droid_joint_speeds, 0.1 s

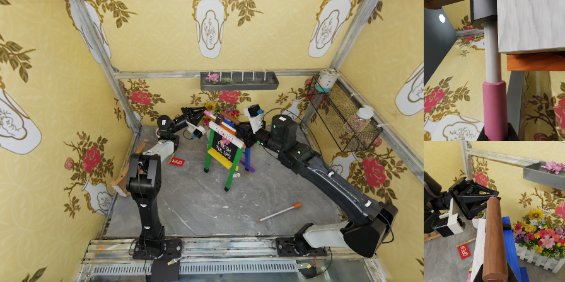R joints 33 77 79 -12 -9 -2, 347 -38 405, 71 68 -19, 69 -72 0, 17. L joints -9 115 82 64 57 73, 489 101 371, 37 -89 28, 25 -19 -95, 17. Camera -140 64 889, 65 0 -76, -1 -100 -1

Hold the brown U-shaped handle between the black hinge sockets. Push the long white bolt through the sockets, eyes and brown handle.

[0.00, 0.00, 0.00, 0.00, 0.00, 0.00, 0.83, -0.02, -0.04, -0.05, 0.00, -0.02, 0.02, 0.85]
